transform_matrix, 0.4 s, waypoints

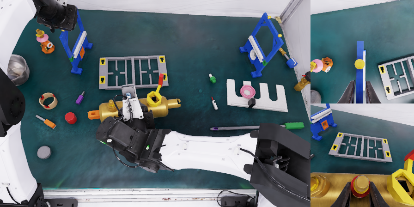R 282 51 113, 88 9 -46, 13 -99 6, 29. L 534 255 175, 49 -10 -87, -21 -98 0, 15. Camera -14 21 724, 44 -5 -90, -2 -100 5
right matrix: 0.447 0.132 0.885 0.282 0.117 -0.989 0.089 0.051 0.887 0.064 -0.458 0.113; gripper: 0.029
left matrix: 0.848 -0.210 0.487 0.534 -0.184 -0.978 -0.103 0.255 0.497 -0.002 -0.868 0.175; gripper: 0.015

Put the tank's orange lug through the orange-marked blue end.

right matrix: 0.452 0.128 0.883 0.282 0.110 -0.990 0.087 0.051 0.885 0.057 -0.462 0.113; gripper: 0.000
left matrix: 0.848 -0.210 0.487 0.535 -0.183 -0.978 -0.104 0.255 0.498 -0.001 -0.867 0.177; gripper: 0.006
